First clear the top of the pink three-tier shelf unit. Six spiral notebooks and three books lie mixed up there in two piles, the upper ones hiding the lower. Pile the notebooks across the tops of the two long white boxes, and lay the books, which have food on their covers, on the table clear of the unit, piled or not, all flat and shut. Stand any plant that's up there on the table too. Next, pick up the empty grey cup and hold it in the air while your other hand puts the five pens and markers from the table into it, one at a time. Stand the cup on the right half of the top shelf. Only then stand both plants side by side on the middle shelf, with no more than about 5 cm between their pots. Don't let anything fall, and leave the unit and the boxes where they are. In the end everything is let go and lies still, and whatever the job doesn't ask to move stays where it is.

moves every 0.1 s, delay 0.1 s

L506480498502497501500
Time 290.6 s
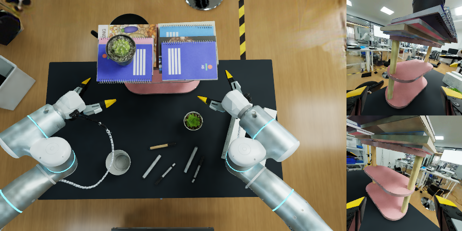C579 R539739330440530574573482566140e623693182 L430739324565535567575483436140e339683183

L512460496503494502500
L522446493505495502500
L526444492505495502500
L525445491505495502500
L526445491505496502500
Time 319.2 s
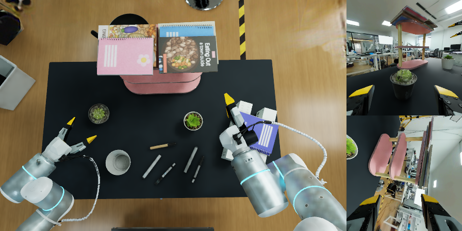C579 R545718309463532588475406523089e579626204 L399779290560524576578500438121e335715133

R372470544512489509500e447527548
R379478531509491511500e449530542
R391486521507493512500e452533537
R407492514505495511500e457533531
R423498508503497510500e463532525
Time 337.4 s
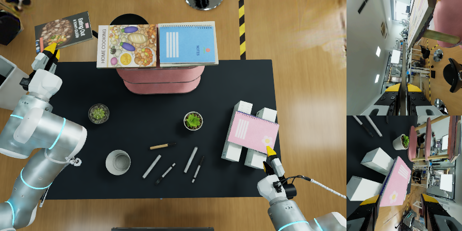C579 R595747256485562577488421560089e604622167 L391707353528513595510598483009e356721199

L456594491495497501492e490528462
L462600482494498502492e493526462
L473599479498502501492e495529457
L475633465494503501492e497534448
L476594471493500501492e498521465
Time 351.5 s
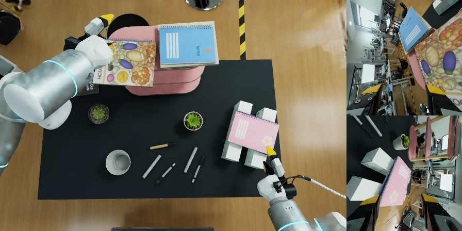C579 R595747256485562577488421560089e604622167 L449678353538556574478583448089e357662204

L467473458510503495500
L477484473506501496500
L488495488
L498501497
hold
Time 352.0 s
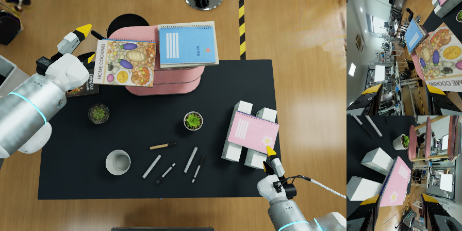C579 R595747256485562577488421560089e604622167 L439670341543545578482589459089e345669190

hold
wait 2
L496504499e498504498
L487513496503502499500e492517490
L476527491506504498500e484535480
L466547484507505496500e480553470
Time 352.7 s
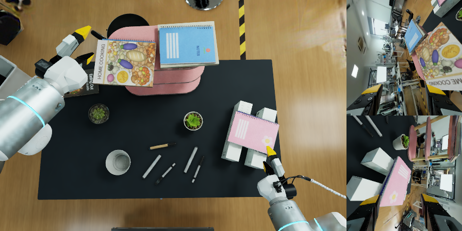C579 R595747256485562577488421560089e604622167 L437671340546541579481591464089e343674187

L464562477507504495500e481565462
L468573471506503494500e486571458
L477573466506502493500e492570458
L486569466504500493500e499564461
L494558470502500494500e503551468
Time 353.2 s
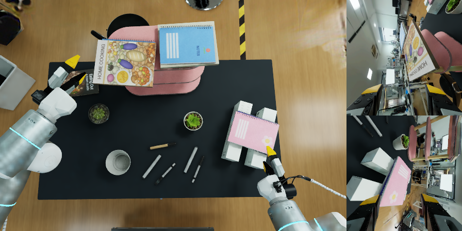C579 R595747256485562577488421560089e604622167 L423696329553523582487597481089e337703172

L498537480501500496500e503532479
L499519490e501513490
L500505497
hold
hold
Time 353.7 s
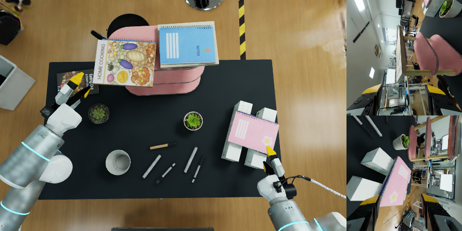C579 R595747256485562577488421560089e604622167 L422708322554519582492598482089e338718165

hold
L515500501504502498500e506511509
L548501501510505495500e520532528
L579505499513507492500e534547544
L576505497511506493500e533539543
L548505498504504496500e519517526
L520503499
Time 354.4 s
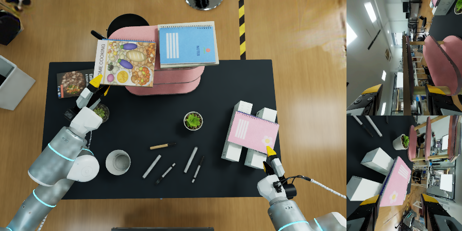C579 R595747256485562577488421560089e604622167 L442707322558500581500600500089e347730176

L503501502
L499501502
hold
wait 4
L501499500500500500460
L500499500500500500460
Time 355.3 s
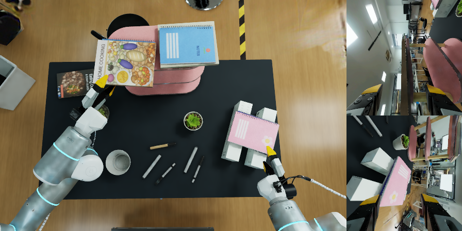C579 R595747256485562577488421560089e604622167 L444708322559500581500600500082e348731178

L500499500500500500460
L500500500500500500460
L500500500500500500460
L500500500500500500473
L488486501499499500488
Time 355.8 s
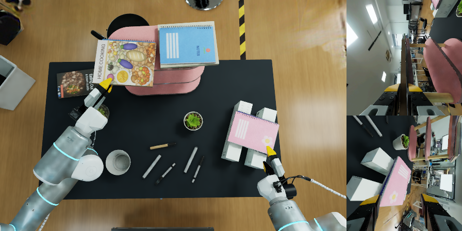C579 R595747256485562577488421560089e604622167 L444708322559500581500600500013e348730178

L476471502499499500488
L464463503500498501488
L458464502499496499490e483473483
L454466502499496499490
L453466502500496501490
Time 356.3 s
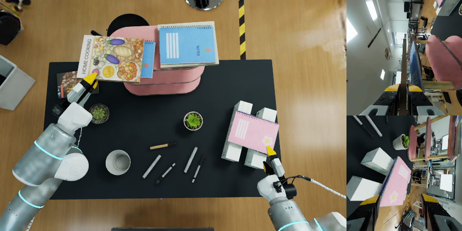C579 R595747256485562577488421560089e604622167 L432697324557503582500600496013e341719174

L451466502500496500490e486476480
L452466502499496500490
L456467501499496499490
L455466501499496500490
L470478500
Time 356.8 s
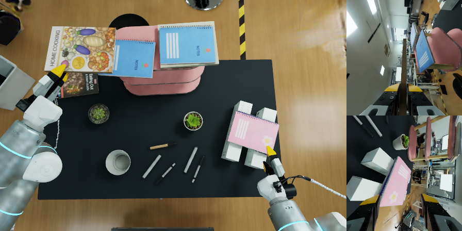C579 R595747256485562577488421560089e604622167 L411683325553506585501600493013e336708166

L485487500e498500494
L497497499e501505499
L497497500
L497497500
L498498500
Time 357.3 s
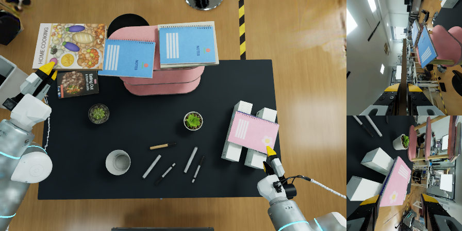C579 R595747256485562577488421560089e604622167 L406680325552506585500600493013e335706163

L498498500
L499499500
hold
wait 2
L498502501e501503500
L493506503e501506499
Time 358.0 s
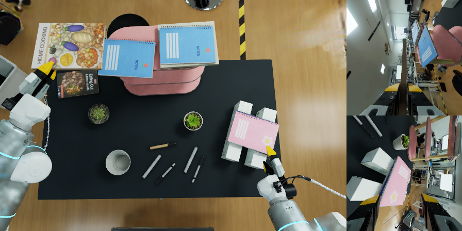C579 R595747256485562577488421560089e604622167 L405679325551506586501600493013e335707163

L485512506500499499490e502510498
L478520508500498498490e503514497
L472529510499497498490e504518496
L468538511499497498490e505522495
L463546512499496498490e506525495
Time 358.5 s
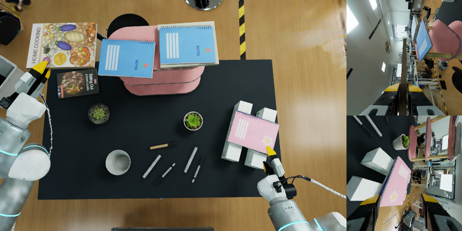C579 R595747256485562577488421560089e604622167 L396686329549504587502600495013e336713162

L462556512498495497490e508527494
L463563511497495498490e509529494
L465571509496496498490e511530493
L466578507496496498490e512531492
L470584504496495498490e513531493
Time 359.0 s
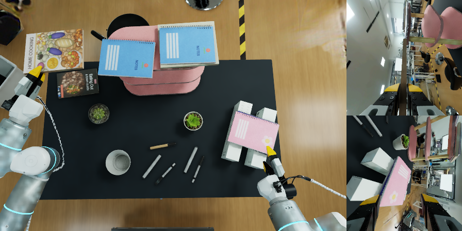C579 R595747256485562577488421560089e604622167 L377713335542504591504600494013e340727160

L477587500495495499490e514530493
L486588497495497499490e515529493
L491588494495497499490e515527493
L495586491494497499490e515525493
L503579490494499499490e515523494
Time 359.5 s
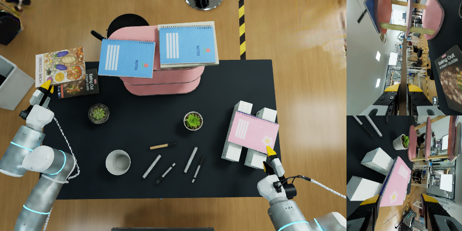C579 R595747256485562577488421560089e604622167 L366755334535510593505599488013e347741156

L506572489495499500490e514520495
L507564489496499500490e512517496
L510550490496500499490e510513497
L510535492e507510498
L507522495498500501490e504506499
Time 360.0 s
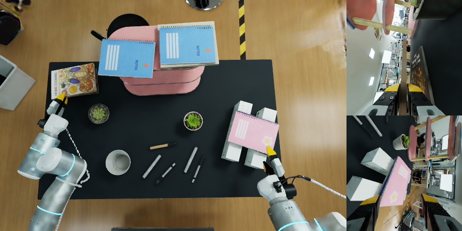C579 R595747256485562577488421560089e604622167 L368785329533516593505598481013e353749154

L505509498e502502500
L504501500
L504500500
L504500500
L504500500
L504500500
L504500500
L504500500
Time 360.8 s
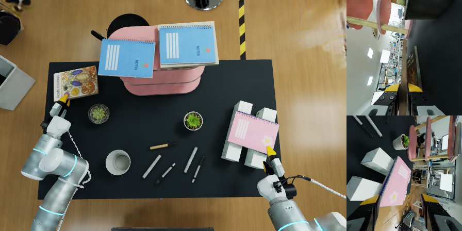C579 R595747256485562577488421560089e604622167 L368789328532518593505598479013e354751154

L503499501
hold
hold
hold
hold
L501500503494501504540
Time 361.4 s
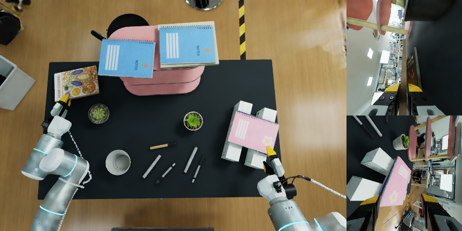C579 R595747256485562577488421560089e604622167 L369789328533518593505598479013e353748155

L502500506487502508540
L506496510484504512540
L514494512484505513540
L517496512484505513534
L518497512484506513520
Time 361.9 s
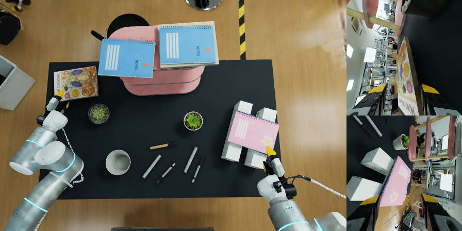C579 R595747256485562577488421560089e604622167 L367790330529544585493590456077e342725169

L514498504489505510505
L509498495494504507500
L504503486495502503500
L495503484495501503500
L496501490497500503500
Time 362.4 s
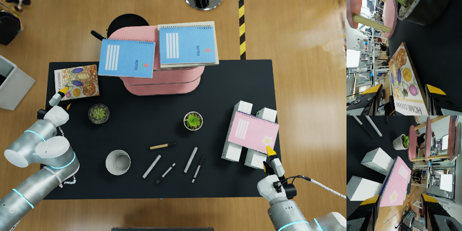C579 R595747256485562577488421560089e604622167 L369789329527560576481580444090e340700182

L495480486
L494459479
L492465484
L494486493
L498499498
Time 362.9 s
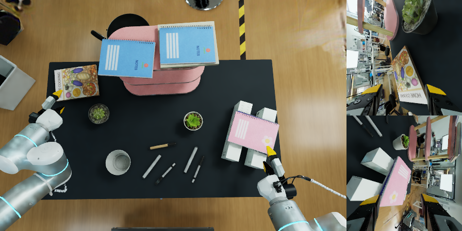C579 R595747256485562577488421560089e604622167 L368779322526562574478579442090e337687178

L497500500
L497500500
L497499500
L498499500
hold
hold
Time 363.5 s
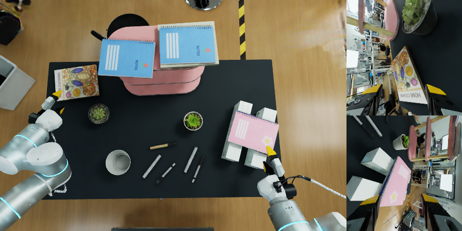C579 R595747256485562577488421560089e604622168 L367778322526562574479579442090e337687178

hold
R495499506501499500500e499501506
R483495525504495500500e498506518
R462491549507491500500e495512535
R440483574511488500500e490519551
R415479587513485502500e484526564
R394475592516484504500e477533572
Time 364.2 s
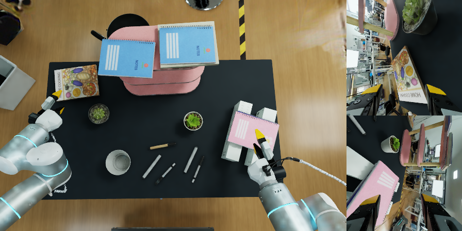C579 R580741278476552582481415548089e601628181 L367778322526562574479579442090e337687178

R378470592518485505500e469540576
R363470581517486507500e459545576
R410482545510491506500e471528546
R409481536509492507500e466530543
R399470543513495507500e455537548
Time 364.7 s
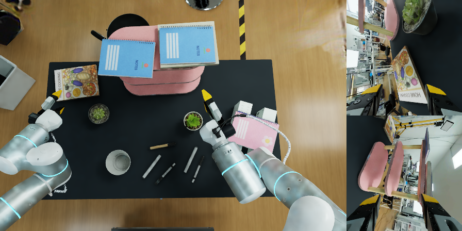C579 R528726316457525587480404518089e584647215 L367778322526562574479579442090e337687178

R365465541513494512500e439548556
R372472524510495513500e436546547
R395478514507498511500e441539535
R415483507504499508500e448531525
R436488501502500507500e460523516
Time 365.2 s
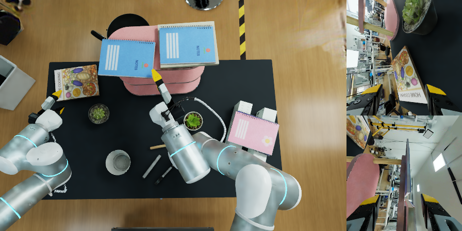C579 R479713330451504587495400501089e563663232 L367778322526562574479579442090e337687178

R462493499501500504500e475514509
R482498499e489506504
R497499501
hold
hold
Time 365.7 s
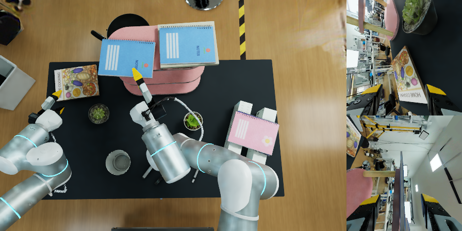C579 R465710330451500587500400500089e553668236 L367778322526562574479579442090e337687178

hold
R500500500500500500460
R500500500500500500460
R500500500500500500460
R500500500500500500460
R500500500500500500460
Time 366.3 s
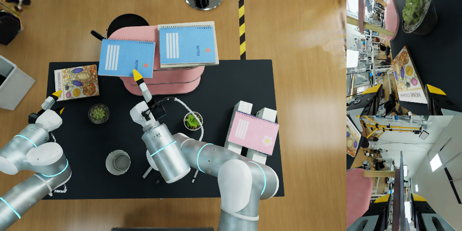C579 R465710330451500587500400500029e554668236 L367778322526562574479579442090e337687178

R500500500500500500471
R506478497499501500489
R512457494499501501491
R528449484498503504491
R541458478497504503491
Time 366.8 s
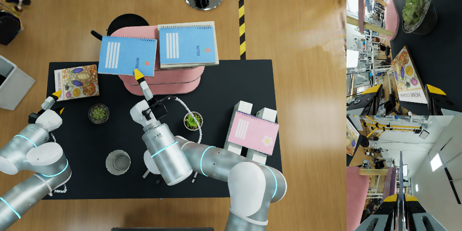C579 R469701329452501588498400501010e560665233 L367778322526562574479579442090e337687178

R545464473496504503491
R546464474497504502491
R545463473497504502491
R546463473497504502491
R546462473497504502491
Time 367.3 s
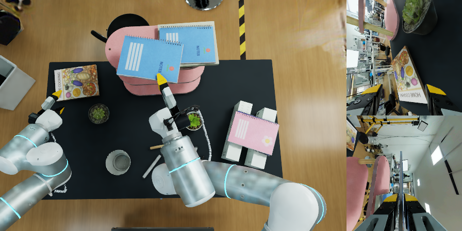C579 R491684317459506591501400507010e580652221 L367778322526562574479579442090e337687178

R546462474498505501491
R528474483499503501491
R509488492
R499498498
hold
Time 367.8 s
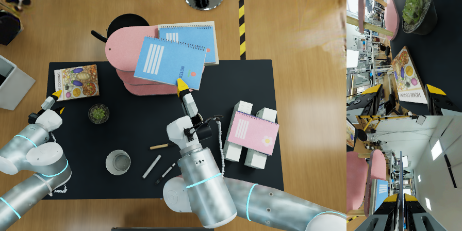C579 R505673310464508593503401510010e591642208 L367778322526562574479579442090e337687178

hold
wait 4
R505500501e503502499
R519501503502503501491e508503495
R540504507503506502491e514506490
R560510510504509502491e521508485
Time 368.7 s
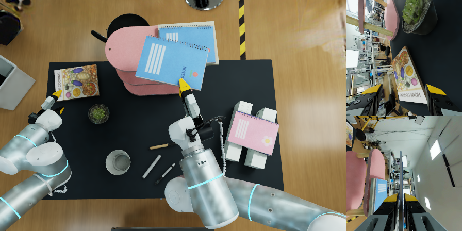C579 R508673310465506593505400508010e593643207 L367778322526562574479579442090e337687178

R577515509505511502491e528511479
R588524504505511501491e532515475
R596536497503511500491e535518470
R600549488502511499491e535521467
R596561477500509498491e534524466
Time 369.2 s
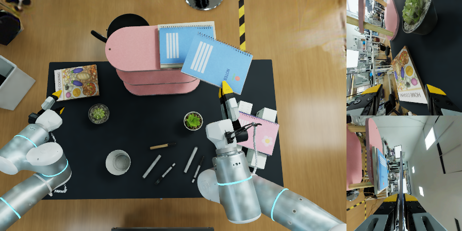C579 R545683310479497598511401499010e607650196 L367778322526562574479579442090e337687178

R590574468497507497491e533526465
R582583458495505497491e530528464
R571589448493503497491e527529465
R559592441491501497491e523528466
R547590438489499498491e519526469
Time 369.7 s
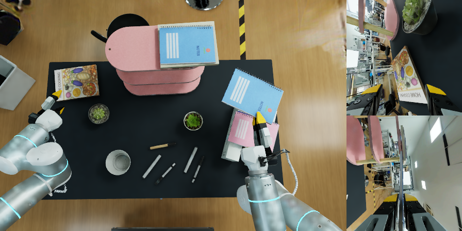C579 R580720290484503599509401504010e621663180 L367778322526562574479579442090e337687178

R536583439488498499491e515523472
R527569444489498499491e512519477
R518552455492499500491e508516483
R510532472495499500491e505511490
R504515488e502505496
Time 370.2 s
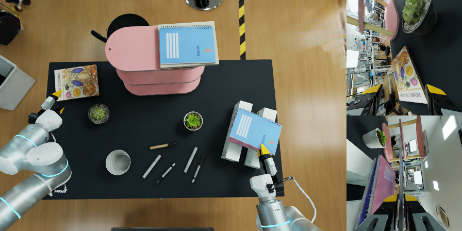C579 R593753264481519596509403521010e628672169 L367778322526562574479579442090e337687178

R503504497
R501502499
R501502499
R501502499
R501502499
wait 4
R500500503493499496540
R499500506486499493540
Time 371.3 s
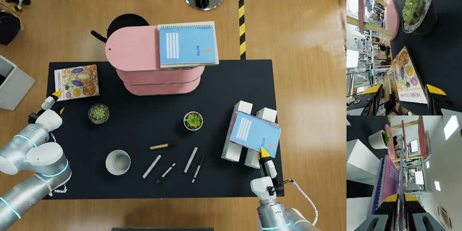C579 R594756262480522596508403524014e627670169 L367778322526562574479579442090e337687178

R497496508484498492540
R492497508483497493540
R493497509483497491538
R493496509484496491524
R493497500489497495508
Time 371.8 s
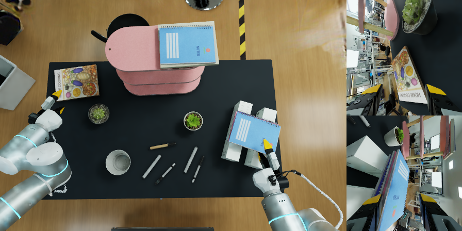C579 R594756265483552584494414551085e615643177 L367778322526562574479579442090e337687178

R498496493494497495500
R499500486495499498500
R501500486496499498500
R501501490497500499500
R502481486
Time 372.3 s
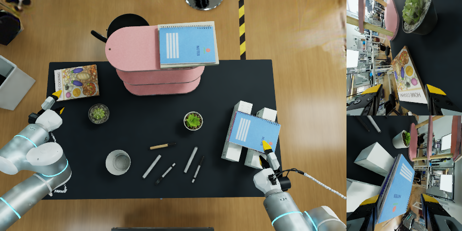C579 R594754262484561578488421560090e604629182 L367778322526562574479579442090e337687178

R502460479
R504467487
R501489497
R496500501
R496500500
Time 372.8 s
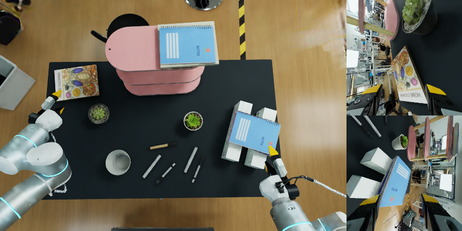C579 R596744256485562577488421560090e595619180 L367778322526562574479579442090e337687178

R497500500
R497500500
hold
hold
hold
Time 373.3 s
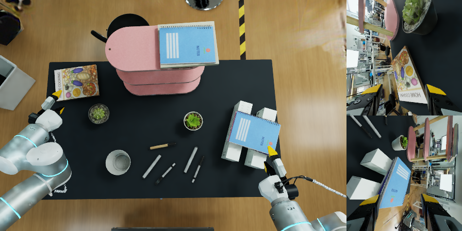C579 R595744256485562577488421561090e595619180 L367778322526562574479579442090e337687178

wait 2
R501501504500499499500e501502501
R501504516501499497500e503504503
R502506534501499495500e504508506
R500508551501499494500e505511510
R499504568503498492500e505514513
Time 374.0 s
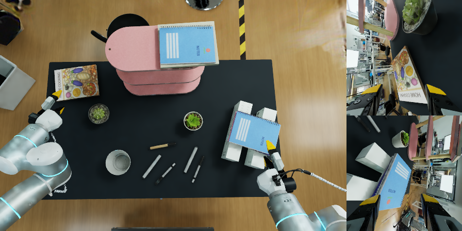C579 R596747264487563577483422561090e596621182 L367778322526562574479579442090e337687178

R495501580503498492500e507518515
R490496591503499492500e506520517
R487486601504499492500e505522519
R479481603504500495500e505524521
R477469606504501496500e503525522
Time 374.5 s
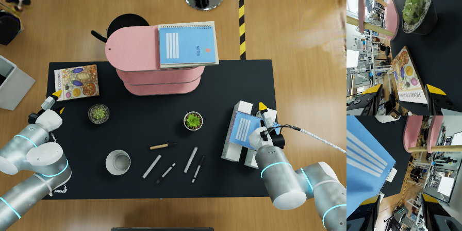C579 R593747306496562578470424558090e599630189 L367778322526562574479579442090e337687178

R470466599502502500500e502525522
R467457594502502502500e500524521
R467450587501502504500e499523520
R467447577500501507500e498522519
R467446565499500509500e497520518
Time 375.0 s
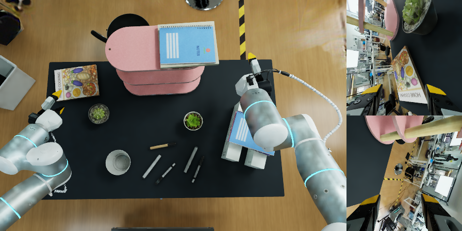C579 R579730351498563578472425560090e599642200 L367778322526562574479579442090e337687178

R470450553498500509500e496518516
R472452544499499509500e495516515
R476456535499498509500e496514513
R481465525498498509500e496511510
R487472517499499507500e497508507
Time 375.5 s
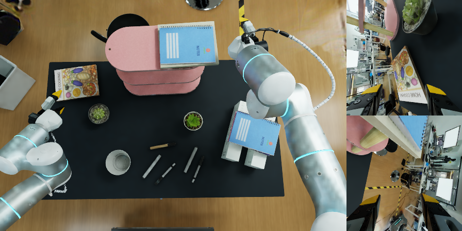C579 R565710373487566574481425563090e598650207 L367778322526562574479579442090e337687178

R494483510500500504500e498505504
R498493505e499502502
R501498502
hold
R502499500
